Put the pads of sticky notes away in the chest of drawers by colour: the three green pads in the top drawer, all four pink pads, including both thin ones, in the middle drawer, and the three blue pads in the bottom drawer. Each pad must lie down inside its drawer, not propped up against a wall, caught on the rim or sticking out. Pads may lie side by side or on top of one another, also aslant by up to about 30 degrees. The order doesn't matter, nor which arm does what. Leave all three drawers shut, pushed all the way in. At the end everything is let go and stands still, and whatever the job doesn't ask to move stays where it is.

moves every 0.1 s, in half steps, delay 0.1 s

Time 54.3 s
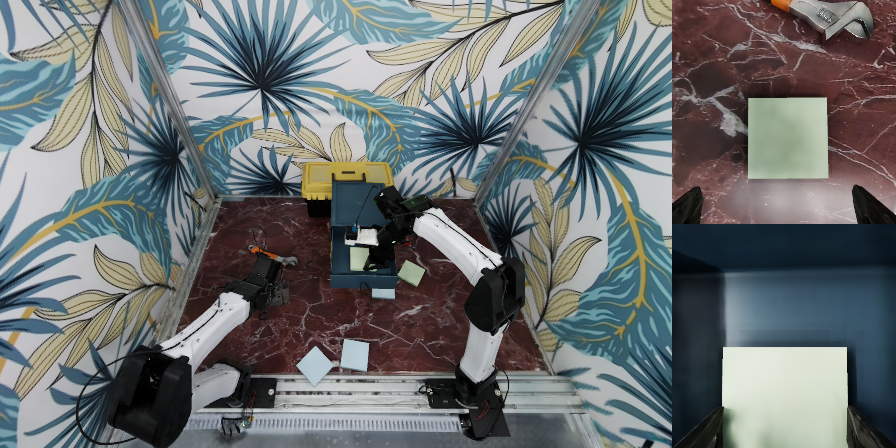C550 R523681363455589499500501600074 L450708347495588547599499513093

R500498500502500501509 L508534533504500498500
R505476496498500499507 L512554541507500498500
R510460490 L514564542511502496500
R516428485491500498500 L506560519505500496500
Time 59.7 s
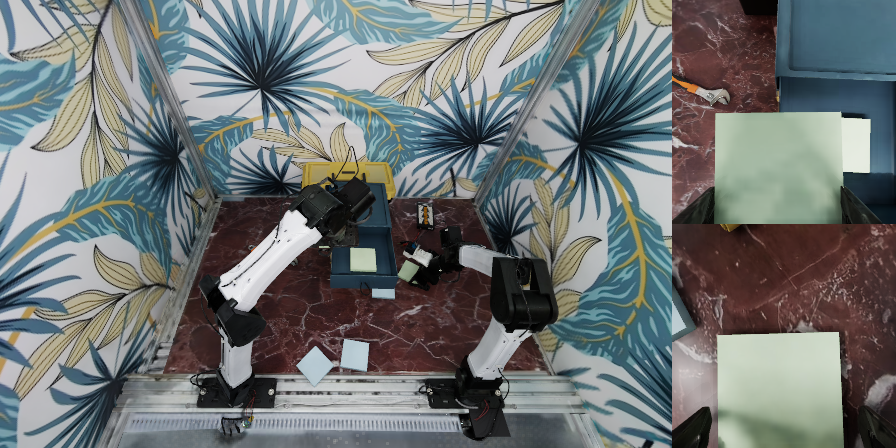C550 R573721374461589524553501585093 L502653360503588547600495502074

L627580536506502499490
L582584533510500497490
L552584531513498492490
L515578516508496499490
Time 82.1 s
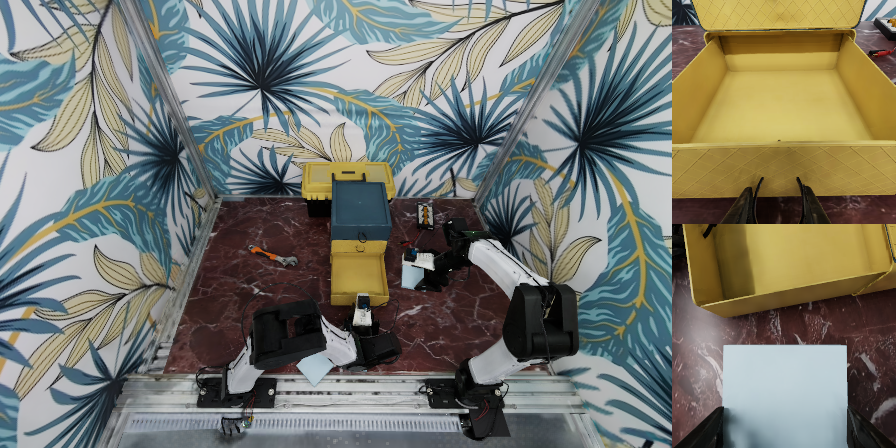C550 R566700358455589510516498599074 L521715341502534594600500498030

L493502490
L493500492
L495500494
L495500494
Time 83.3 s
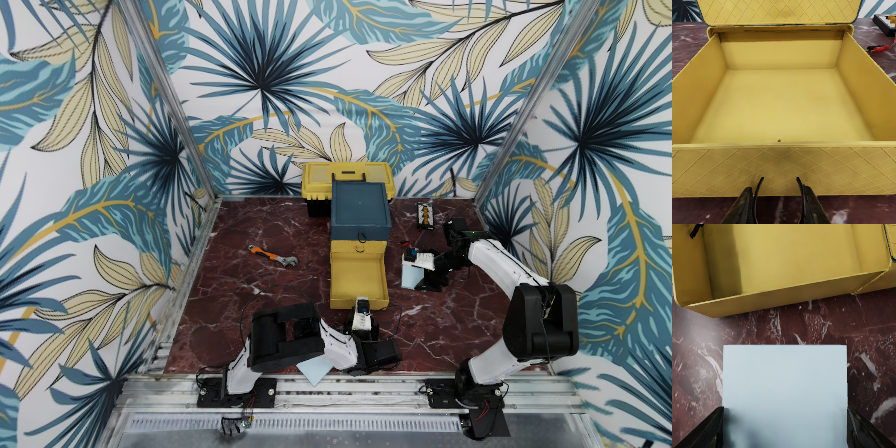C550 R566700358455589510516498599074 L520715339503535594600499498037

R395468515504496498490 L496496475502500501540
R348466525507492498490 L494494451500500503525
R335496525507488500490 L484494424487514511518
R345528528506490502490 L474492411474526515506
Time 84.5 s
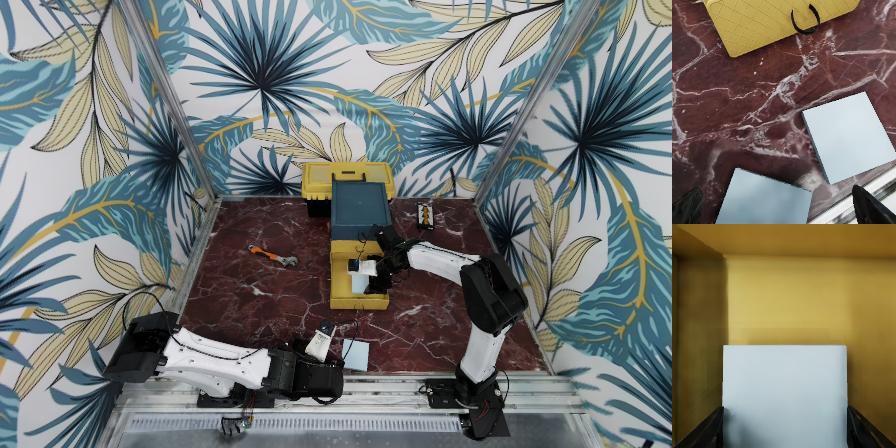C550 R526715362455589505499493600074 L493707303535578552587493451093

R492516497 L422516440480546535500
R494514495 L450506463492532524500
R494514495 L472506484501522516500
R495514494 L486504495504516511500
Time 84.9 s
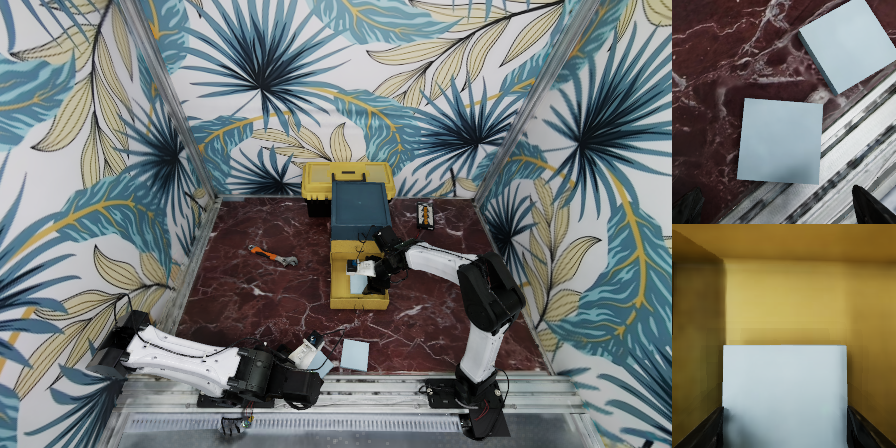C550 R525716362454589506499493600074 L483708294534588534577495436093

R495514494 L496502499505512506500
R498512493 L500502500505512506500
R499508494 L502502501506512505500
L503502502506512505500
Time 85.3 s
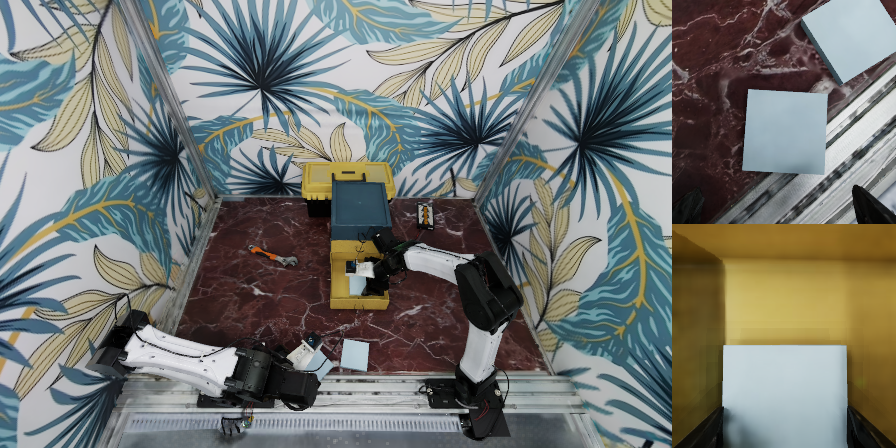C550 R525718361455589505499494600074 L481708293533589533576496435093

L503502502505510504500
L503502502503508502500
hold
L504498501
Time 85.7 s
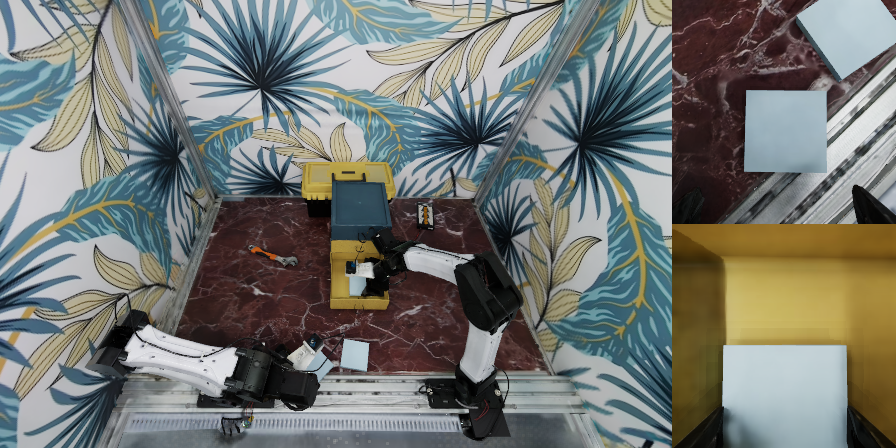C550 R525718361455589505499494600074 L481708293533589533573498431093

L506498499
L504498498
hold
hold
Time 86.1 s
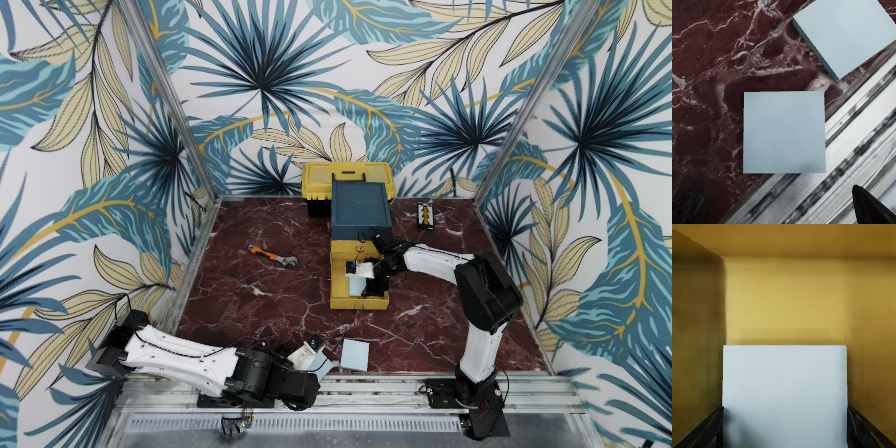C550 R525718361455589505499494600074 L481708293533588533572499430093

hold
R500498500503500500514 L518516509500500497500
R500498500503500500509 L537532514499504494500
R515480496500500500507 L543554516500506493500
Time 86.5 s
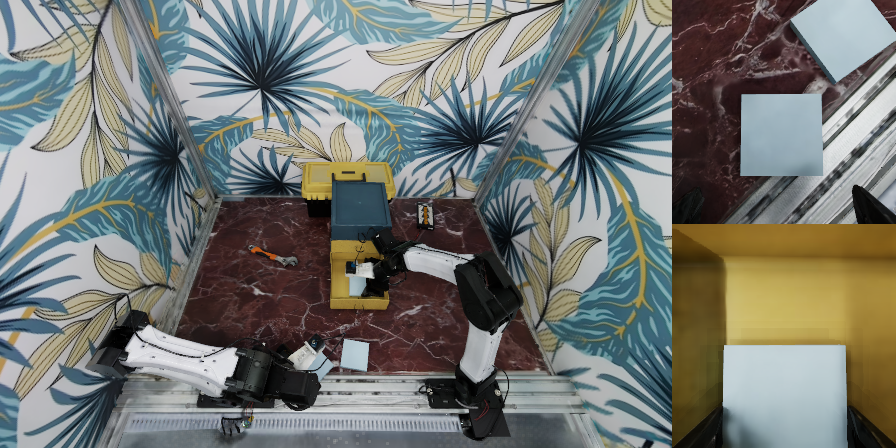C550 R525718361455589505499494600080 L483709294534588533572498431093

R530462493498498499500 L547562514500508490500
R545428486495500496500 L531550505499506492500
R551394478495500496500 L516534505499502494500
R542376464497506498500 L513512499
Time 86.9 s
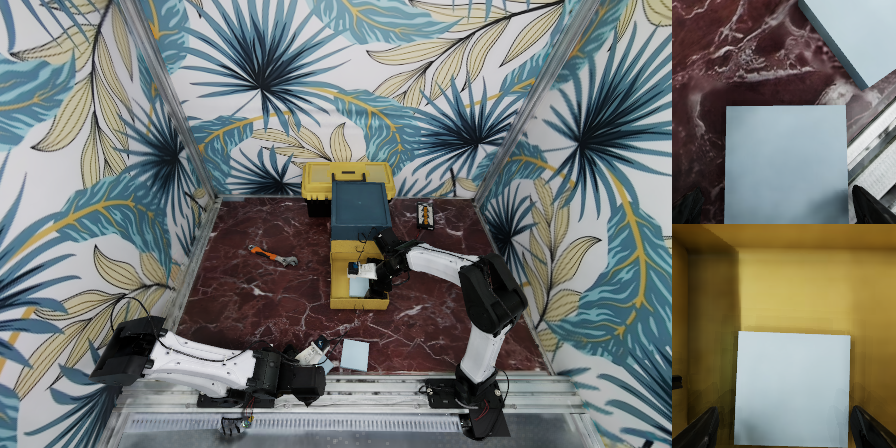C550 R528715359456590503499497600083 L485720296532589533572500430093

R530374445498510499500 L508504499
R522404402498522499500 L506502499
R516430373497532498500
R519482350493548500500
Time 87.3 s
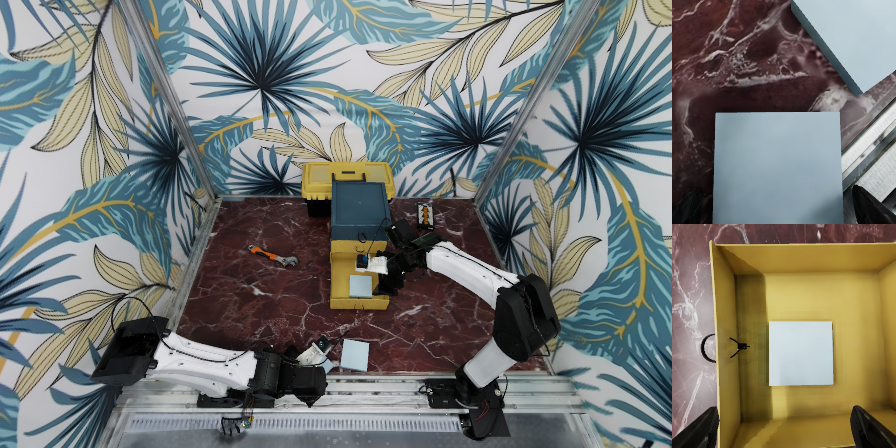C550 R531697351455589508504493600083 L486721296534588533572498430093

R523516353490560503500
R526546373492564504500
R518552394495562506500
R508540422500540507500
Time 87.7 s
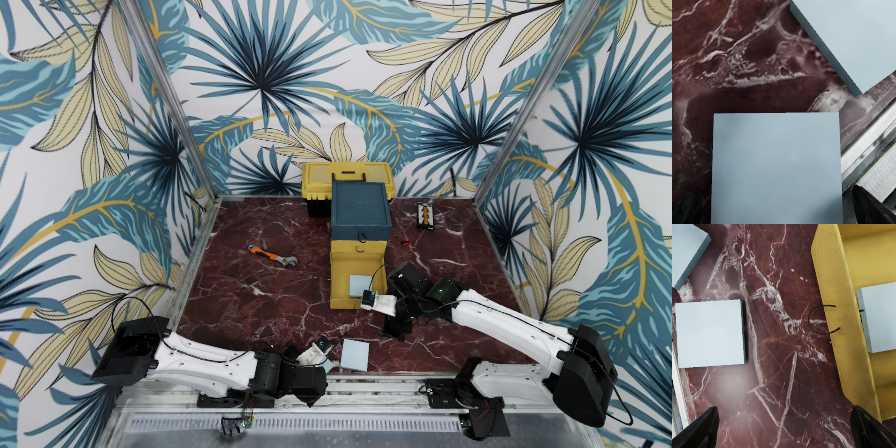C550 R536703319459591511524499597083 L486721296534588533572498430093

R502528440500518507500
R497508478502510507500
R493496500505508506500
R493490512505508506500
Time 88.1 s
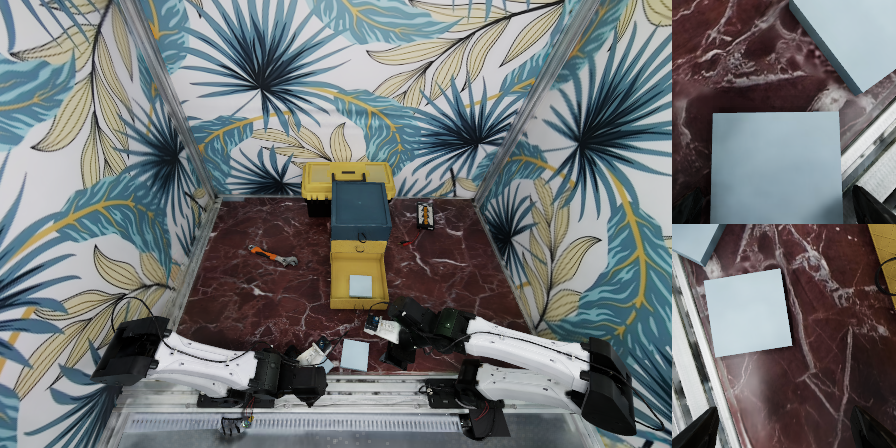C550 R537707310459591511529501596083 L486721296534588533571498430093

R493490512505506506500
R494490511506504505500
R497492510505504504500
R498492509505504504500
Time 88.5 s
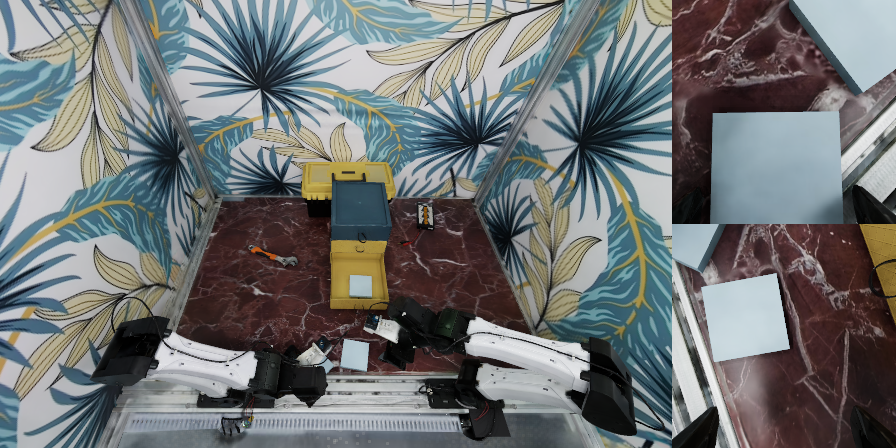C550 R536707310458590513530501595083 L486721296534588533571498430093

R498494506
R499498504
hold
hold
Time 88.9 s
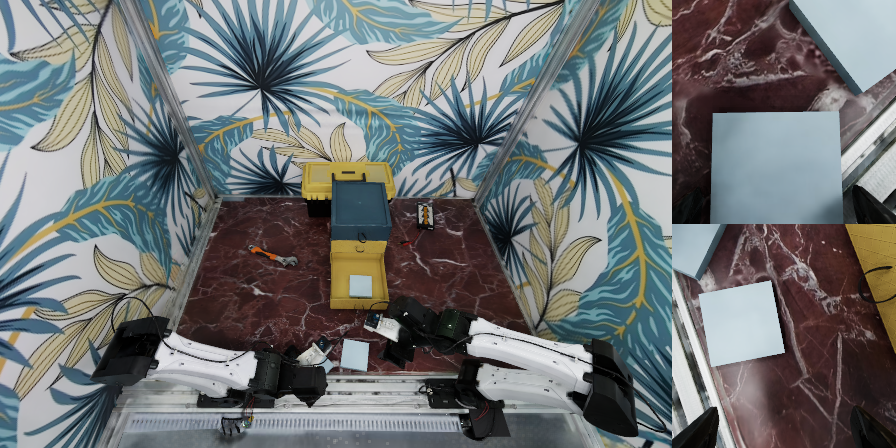C550 R536706311457589515532499595083 L486721296534588533571498430093

hold
hold
L500498500500500500463
R500500500 L500498500500500500463
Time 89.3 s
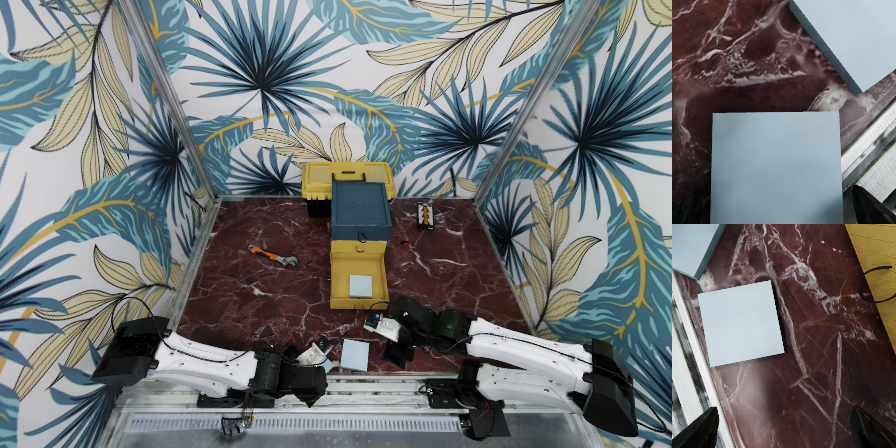C550 R536706311457589515532499595083 L486721296534588533571498430076

L500498500500500500480
L500498500500500500482
R500498500 L493476500499502504482
L488454499498506509482
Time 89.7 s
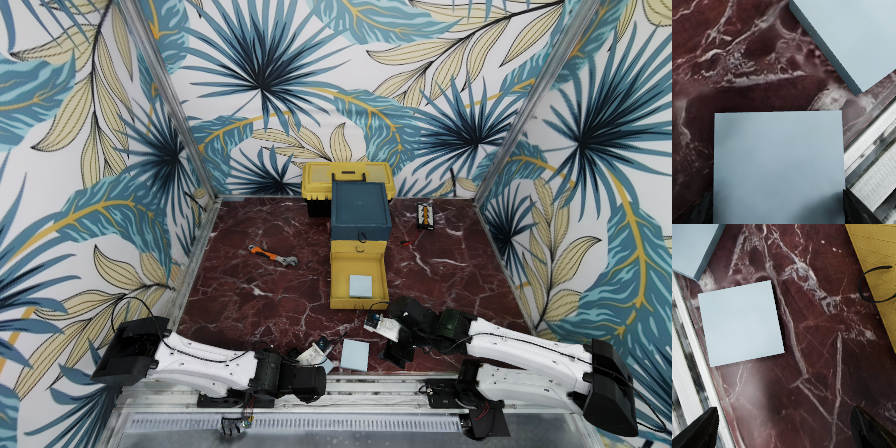C550 R536706311457589515532499595083 L486721296534588533571499430074

L490412507498526513490
L495382516495544514490
L506374542500558507490
L515384558500568503490
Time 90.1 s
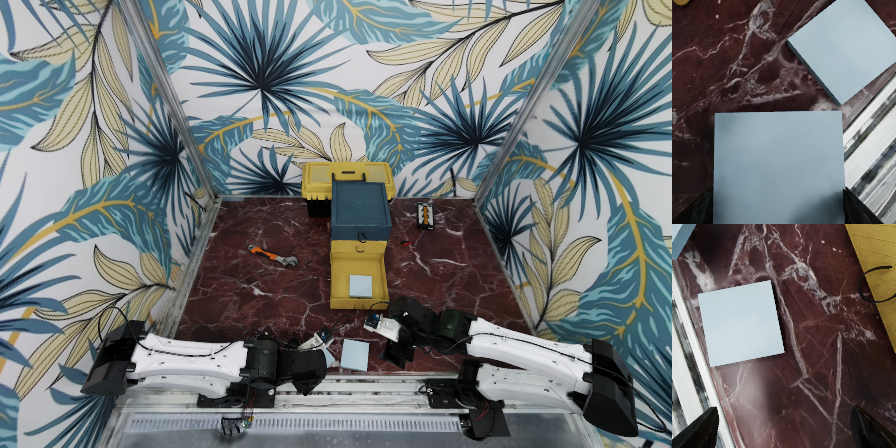C550 R536706311457589515532499595083 L487707300535589529566499425074

R475502487500488500500 L525404578504572501490
R449504472500478503500 L541410590508574496490
R433508463499472502500 L561424609510578493490
R429500465502472504500 L572438625512580491490
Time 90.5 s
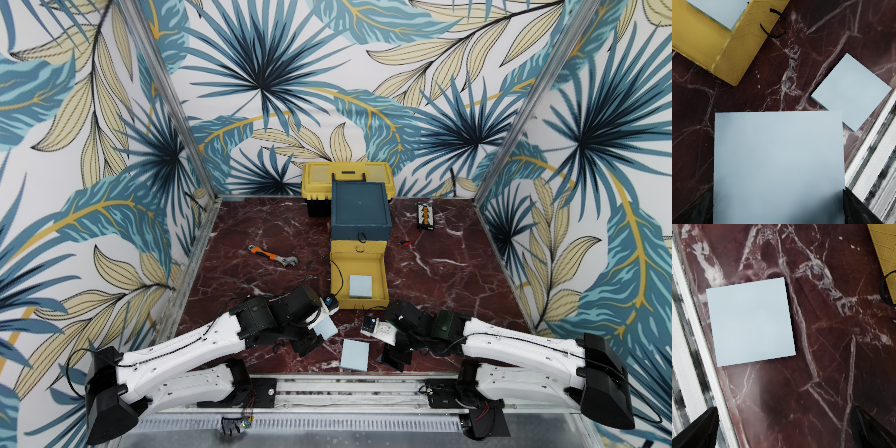C550 R533708308459591511526500597083 L489692318539589523549501413074

R446490482502482507500 L582462638513578489490
R465486494504490508500 L592472642515574486490
R480488500502496507500 L602504637518568486490
R484490501501496506500 L608530634518562486490
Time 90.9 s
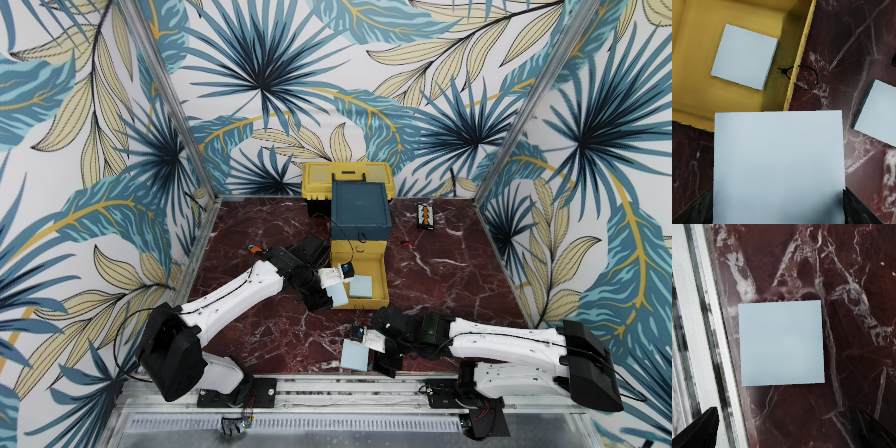C550 R527709305458591508518500598083 L500691345543590511519503402074

R486490499501496506500 L599562612515548486490
R486490499501496506500 L589580595514534488490
R488492499 L568580563509518487490
R491494498 L556574541507506488490
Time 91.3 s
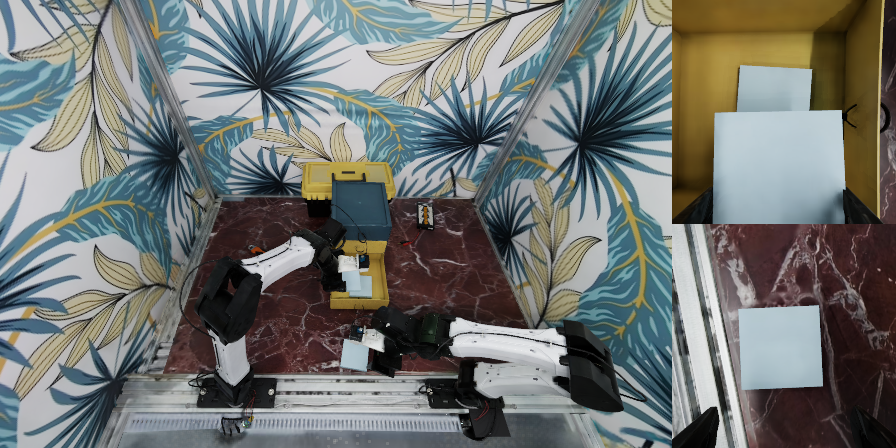C550 R526708305457590508518499598083 L509705358543590505502504400074

R495498496 L546550522504502488490
R498500496 L538540503500502493490
L527524497498502493490
L524512495498500493490
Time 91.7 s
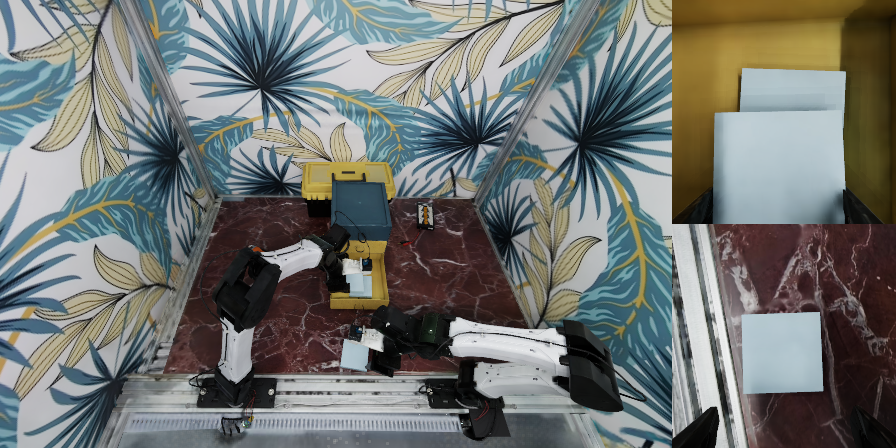C550 R525708305456589508516500599083 L513714362544590505501506400074

L518504496498500493490
L518502496498500493490
L516502495496500495490
L518502493496500495490
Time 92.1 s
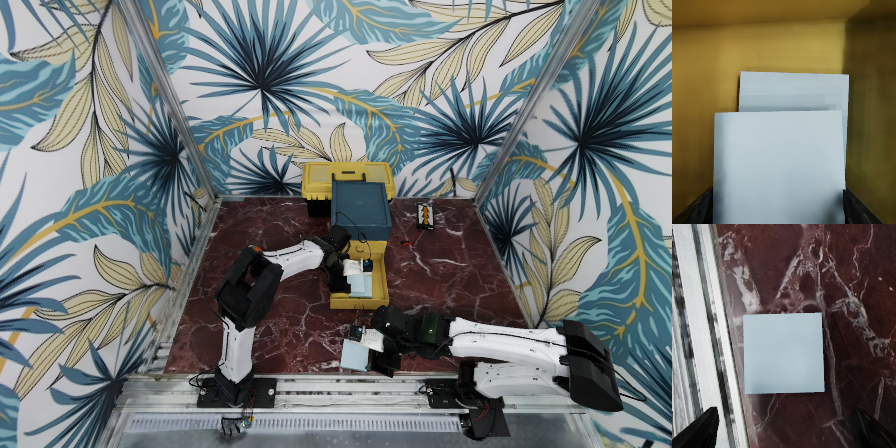C550 R525708305456589507516500599083 L514715362544589506501506400074

L515502493
L512500494
L507498498
L503498500
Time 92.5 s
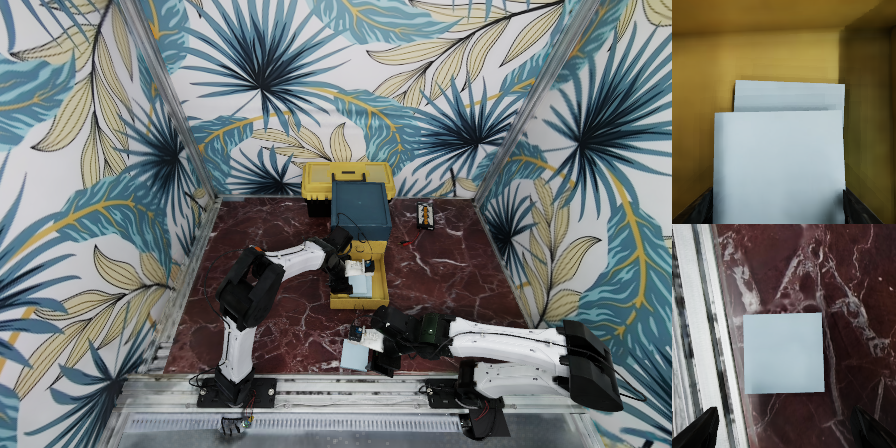C550 R525708305456589507516500599083 L515716362546589505501505400074

hold
hold
hold
hold
R482516504502500501511 L500500500500500500514
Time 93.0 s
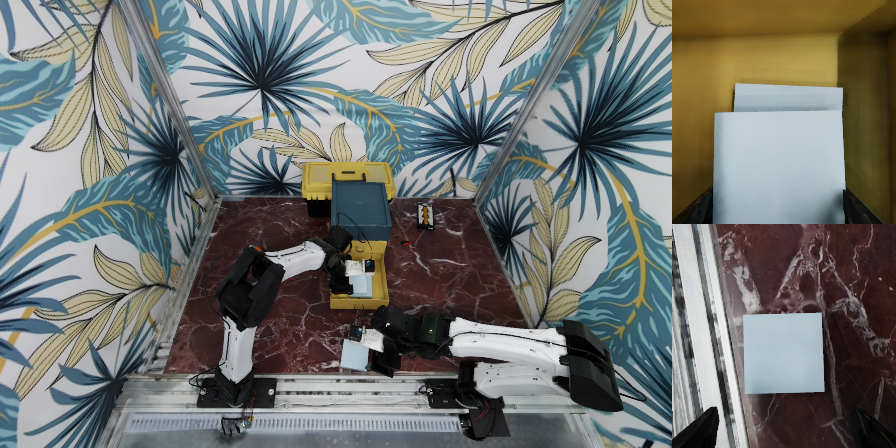C550 R525708305456589507516500599083 L516715361547588504501504400074

R462532507502498504511 L500498500500500500508
R453554510504498505507 L490478497499500502506
R452566512504498508500 L479460492
R474558508502500504500 L463426486495494504500
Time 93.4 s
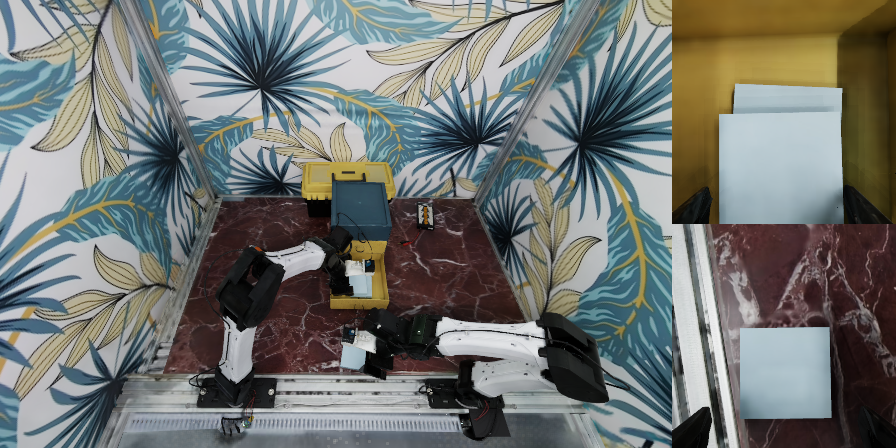C550 R521714305456590506514500599093 L515716361546589504501504400082

R492544504502502501500 L455392484495490504500
R498520503 L432380492500470500500
R502510501 L409390495504454498500
R502508501 L375430485501438498500
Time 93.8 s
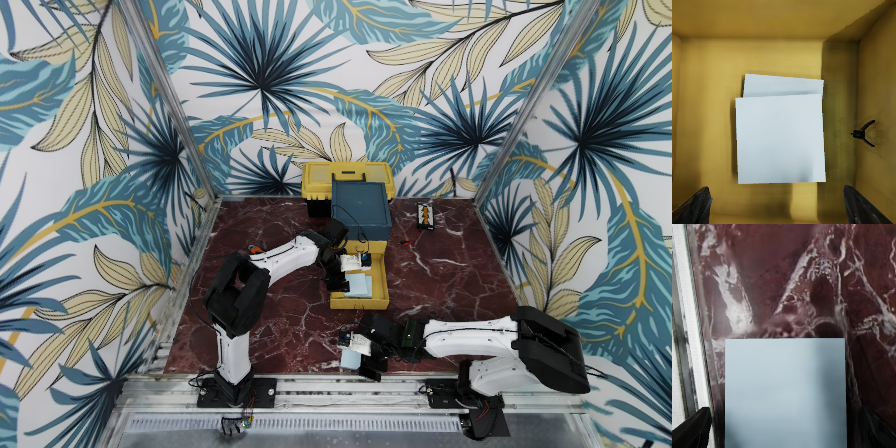C550 R519720306455589507514500599093 L510703360546588506507503400082

R506510499 L352466475496430502500
R507510500 L352492475495432504500
R510512500 L367500482500438503500
R509510502 L401502487503456502500
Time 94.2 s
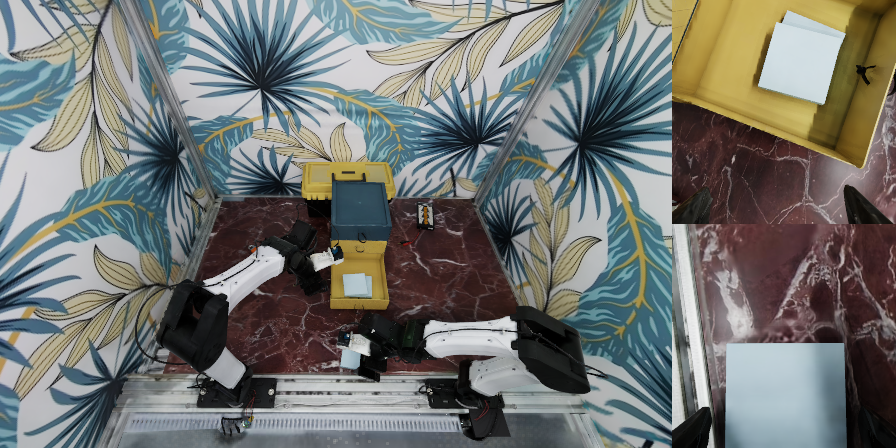C550 R519720306454589507514499599093 L489698355543588517539499408082

R506506502 L427502488505472504500
R503502502 L458496499508484503500
L475492504508492503500
L485490507508494503500
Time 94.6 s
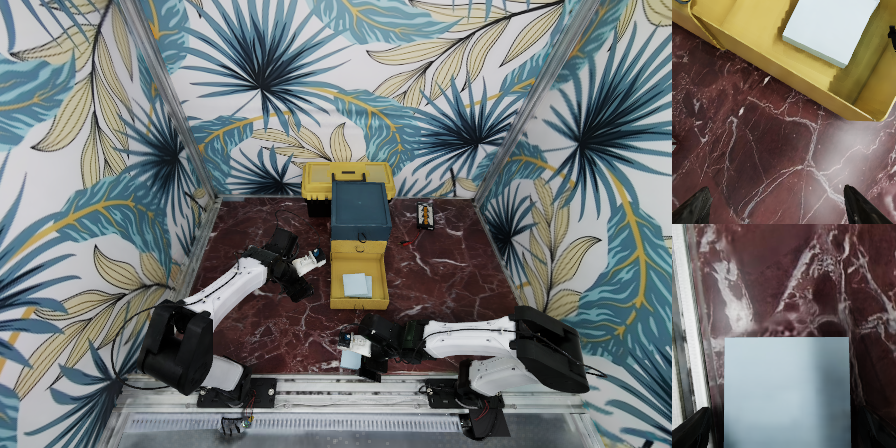C550 R519721306455589506514500599093 L479700352540589522551498414082

L487490508508496503500
L487490508508496503500
L485490507508496503500
L488490503506496502500
L490494503
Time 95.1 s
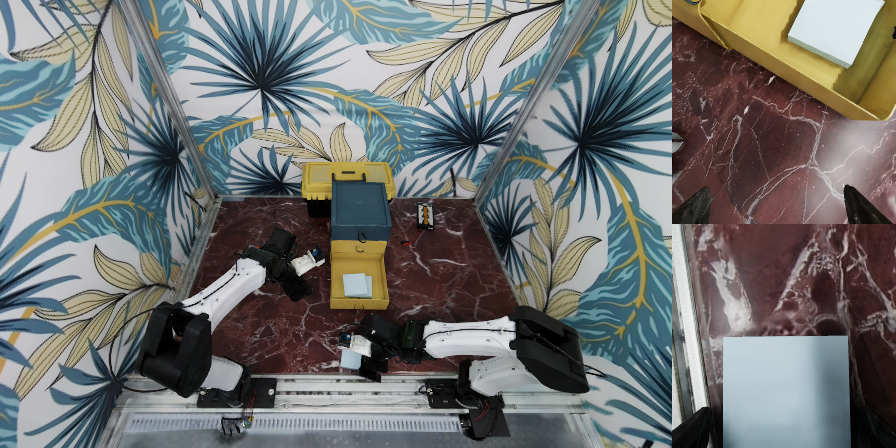C550 R519721306456589507514500599093 L478699353540588525552501415082

hold
hold
hold
hold
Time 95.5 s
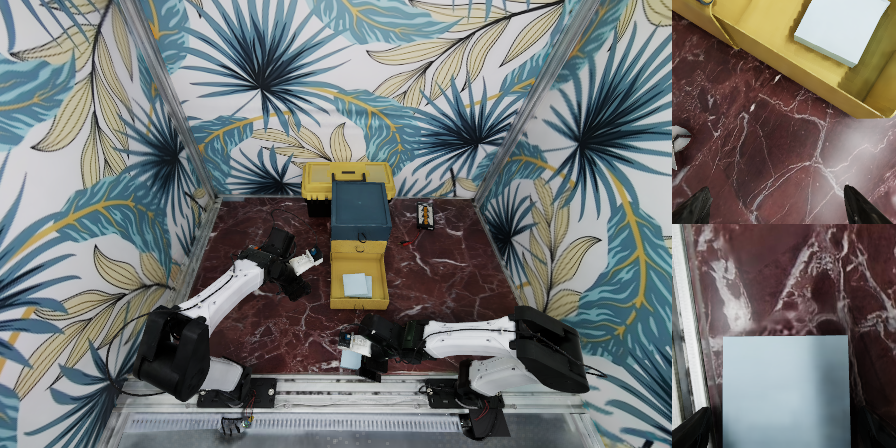C550 R519721306456589507514500599093 L477698353539588526553502415082

hold
R500500500500500500463
R500498500500500500463
R500498500500500500479
R500498500500500500483
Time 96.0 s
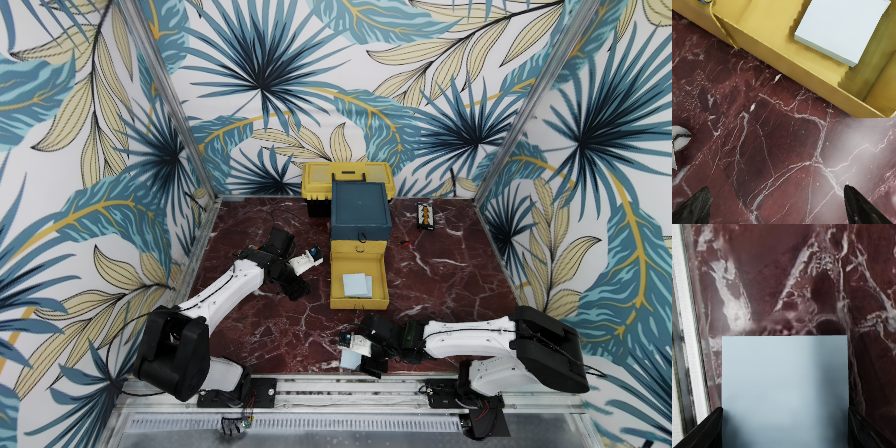C550 R519721306456589507514500599074 L477698353539588526553502415082

R505476496498498496483
R511456496498496493483
R518416506496484492490
R520382520498474493490
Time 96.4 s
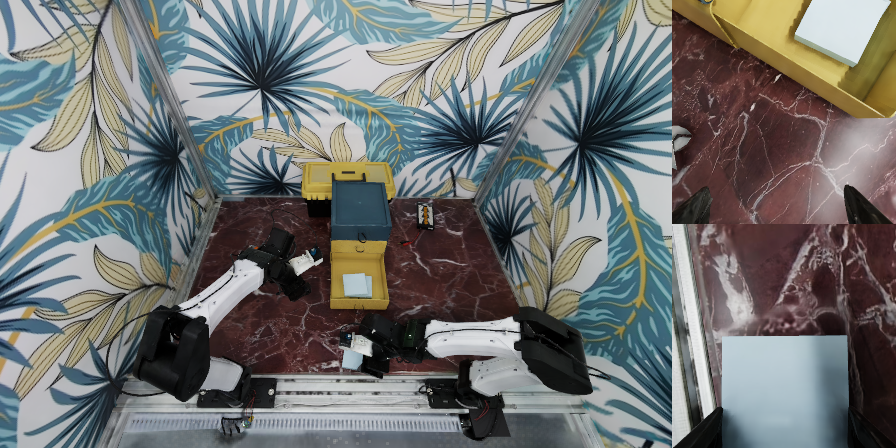C550 R521718305458590506514500599074 L477698353539588526553502415082

R523374564500468500490
R528386593502462501490
R537420622504462501490
R535446635504462501490
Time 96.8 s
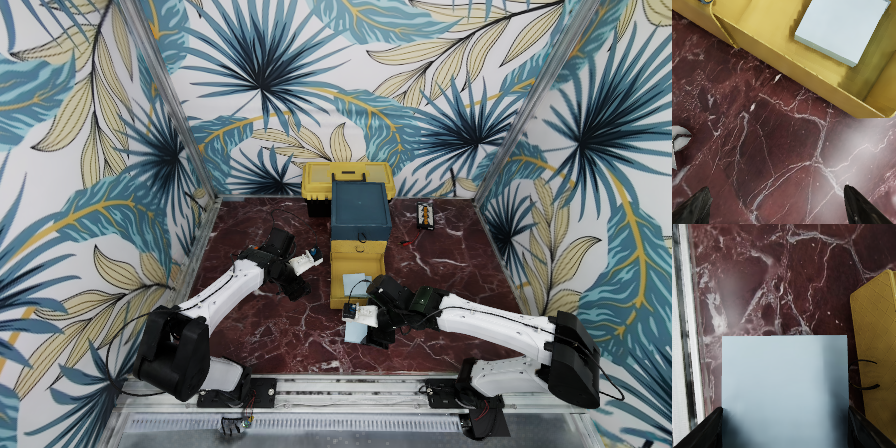C550 R522698321455589507508496600074 L477698353539588526553502415082

R532480643504464501490
R527496652508468503490
R518528635506474505490
R509550616508482506490
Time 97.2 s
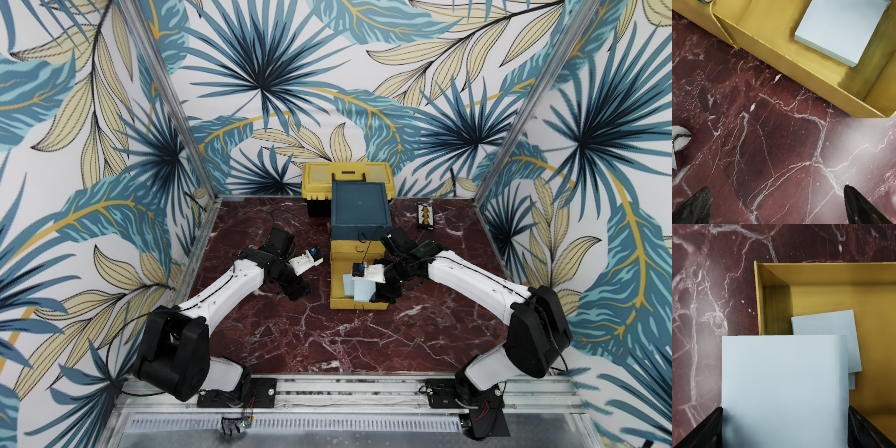C550 R529696349456589508502492600074 L477698353539588526553502415082

R495570571504490505490
R482574544502496507490
R476558519500496507490
R482552501495496506490
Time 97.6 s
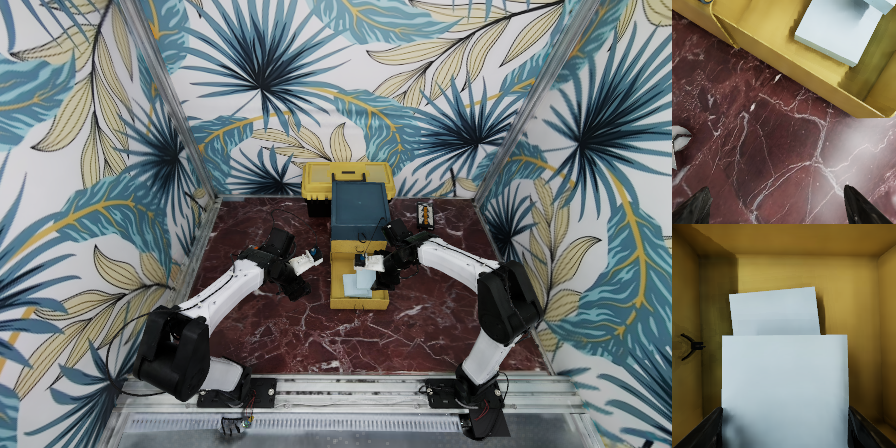C550 R531707361457590508501492600074 L477698353539588526553502415082

R484532495495496506490
R485516494495496506490
R485506494495496506490
R485504494495496506490
